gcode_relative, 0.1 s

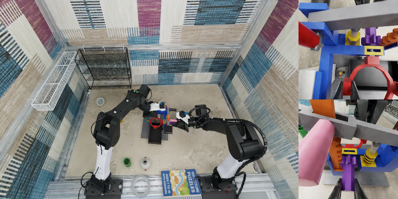R 321 -102 109, 14 93 -34, 99 -15 0, 18. L 376 6 123, -7 -58 -81, -99 12 -1, 10. Camera -112 48 915, 62 0 -79, -3 -100 -2

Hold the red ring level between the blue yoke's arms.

T1 G91 G1 X0.3 Y-1.2 Z0.2 A0.2 B0.1 C-0.2 S0.0
T2 G91 G1 X0.0 Y0.0 Z0.0 A0.0 B0.0 C0.0 S0.0
